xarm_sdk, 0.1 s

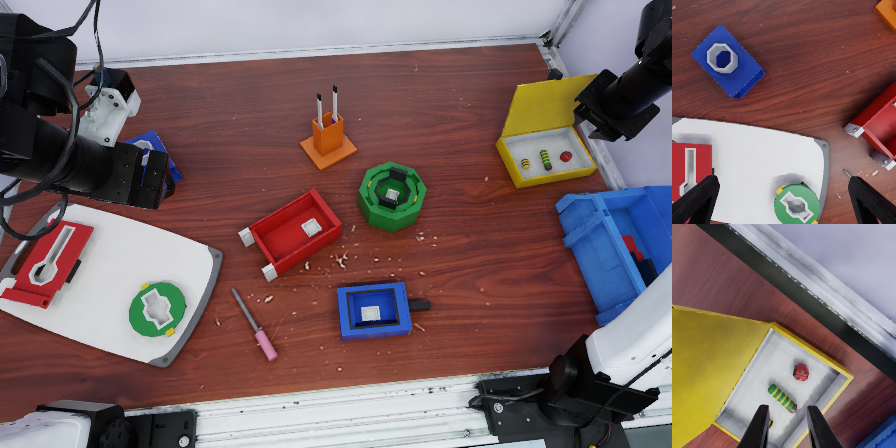R 418 -471 92, 28 -14 -95, -77 -63 -13, 25. L 309 249 187, 37 -7 -92, -26 -97 -3, 95. Camera 10 11 617, 44 -5 -90, -9 -100 0
right.set_servo_cartesian([417.7, -471.3, 91.7, -172.1, -16.5, -53.1])
right.set_gripper_position(225)
left.set_servo_cartesian([308.9, 248.9, 186.7, -178.3, -22.4, -15.6])
left.set_gripper_position(841)

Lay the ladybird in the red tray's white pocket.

right.set_servo_cartesian([413.1, -475.6, 70.9, -175.5, -14.3, -65.0])
right.set_gripper_position(234)
left.set_servo_cartesian([308.9, 248.8, 186.6, -178.3, -22.5, -15.6])
left.set_gripper_position(850)
